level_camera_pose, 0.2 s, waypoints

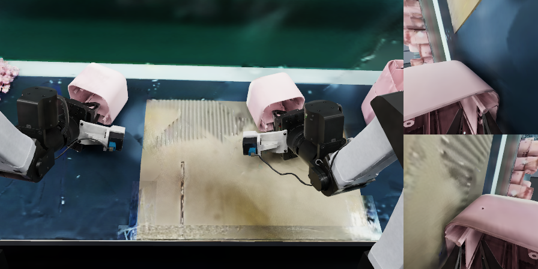R 203 710 496, -27 51 82, -17 -86 48, 25. L -201 713 504, 35 50 79, -20 86 -46, 25. Camera 733, 4 84 53, 100 -5 0
R551678374473551582483414548025 L450678376535550579480586454025

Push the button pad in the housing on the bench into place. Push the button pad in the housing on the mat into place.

R553673366473551582484414549037 L447673370534550579480587454036
